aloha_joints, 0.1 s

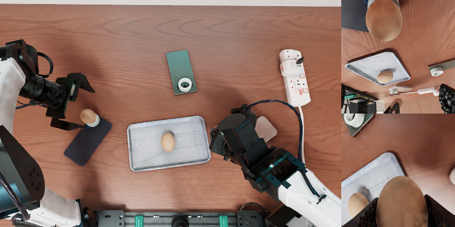R joints 37 64 33 -27 7 55, 232 -105 103, 50 21 -84, -25 -89 -37, 43. L joints 17 103 79 -76 31 -56, 298 257 137, 0 -53 -85, 97 -19 12, 95. Camera 64 35 785, 32 -1 -95, 0 -100 1
[0.289, 1.800, 1.373, -1.331, 0.550, -0.980, 0.99, 0.649, 1.114, 0.579, -0.472, 0.114, 0.962, 0.45]

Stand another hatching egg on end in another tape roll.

[0.150, 1.794, 1.390, -1.365, 0.478, -0.891, 1.00, 0.515, 1.127, 0.662, -0.605, -0.064, 1.052, 0.40]
